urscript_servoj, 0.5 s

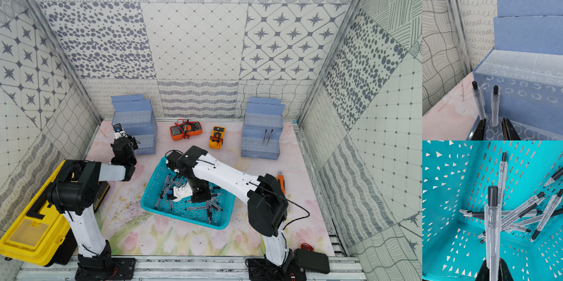R joints 54 111 100 -85 5 -46, 218 -40 135, -1 -14 -99, 99 16 -3, 9. L joints -6 112 52 52 -32 -1, 516 346 142, 88 45 -15, 44 -89 -6, 18. Camera -115 -67 888, 63 0 -78, 0 -100 1
servoj([0.9369, 1.9397, 1.7414, -1.4833, 0.0934, -0.8064]) # right
rq_move(231) # right
servoj([-0.1006, 1.9556, 0.9157, 0.9033, -0.5596, -0.0125]) # left
rq_move(206) # left

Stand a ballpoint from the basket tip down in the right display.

servoj([0.8695, 1.6897, 1.6775, -1.3948, 0.1170, -0.7279]) # right
rq_move(255) # right
rq_move(165) # left
